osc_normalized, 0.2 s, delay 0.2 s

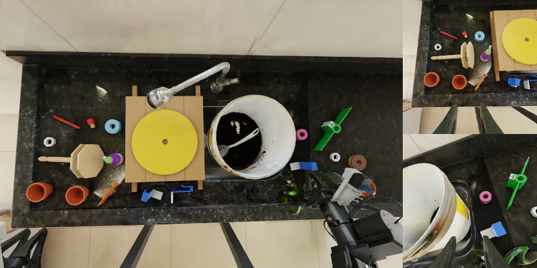R 384 -377 148, 79 2 -62, -15 -96 -22, 37. L 288 308 261, 57 -1 -82, -1 -100 0, 31. Camera 459 -10 692, 8 -7 -99, -1 -100 6

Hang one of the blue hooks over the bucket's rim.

[-0.075, -0.108, -0.070, -0.095, -0.079, 0.103, 0.18, 0.000, 0.000, 0.000, 0.000, 0.000, 0.000, 0.32]
